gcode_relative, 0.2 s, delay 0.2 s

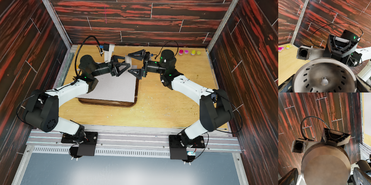R 302 23 327, 14 99 1, -22 4 -97, 90. L 306 39 328, 26 -96 12, -87 -17 47, 84. Camera -190 -31 886, 50 1 -86, 3 -100 1

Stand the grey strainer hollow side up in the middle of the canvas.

T1 G91 G1 X-8.1 Y-25.9 Z0.1 A0.0 B-0.2 C0.3 S90.6
T2 G91 G1 X-5.5 Y25.6 Z-27.3 A7.7 B4.4 C2.6 S59.5
